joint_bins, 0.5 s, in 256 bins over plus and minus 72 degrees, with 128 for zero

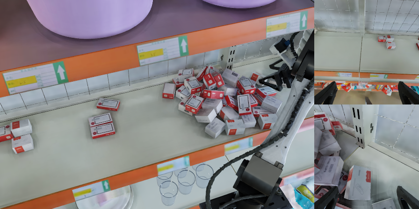R joints -56 141 107 -57 -58 -91, 376 -607 43, 69 49 -54, 58 -82 -1, 89. L joints -52 8 52 -89 -42 -37, 109 354 239, 85 0 -53, 2 -100 4, 93. Camera -244 3 737, 64 -22 -73, -33 -94 0

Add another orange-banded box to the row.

132 127 124 135 131 134 246 128 128 128 128 128 128 255
